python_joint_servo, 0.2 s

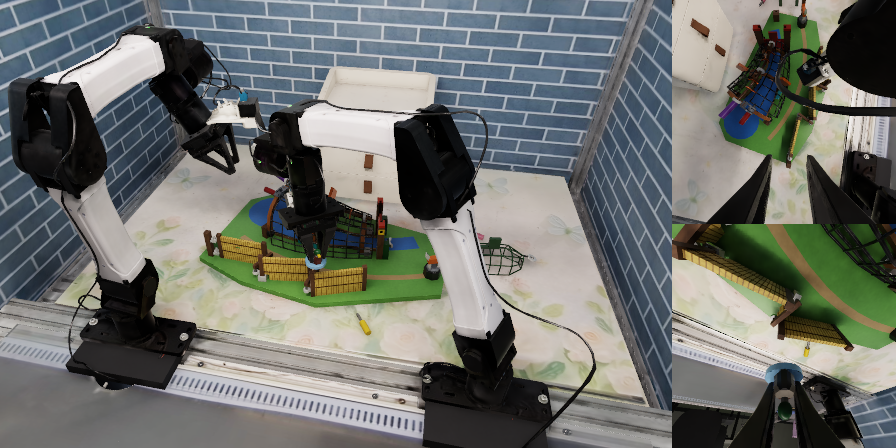R joints 63 117 105 -90 -5 26, 146 6 143, -17 -13 -98, 57 -82 1, 19. L joints -7 83 86 -84 29 72, 251 196 249, 7 -49 -87, -99 -16 1, 37. Camera -467 -153 704, 77 15 -62, 20 -98 0
right.servo_j([1.098, 2.035, 1.839, -1.566, -0.082, 0.460])
right.gripper.move(0.019)
left.servo_j([-0.128, 1.455, 1.504, -1.472, 0.499, 1.255])
left.gripper.move(0.037)

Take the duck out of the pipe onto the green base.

right.servo_j([1.218, 2.068, 1.795, -1.513, 0.000, 0.145])
right.gripper.move(0.000)
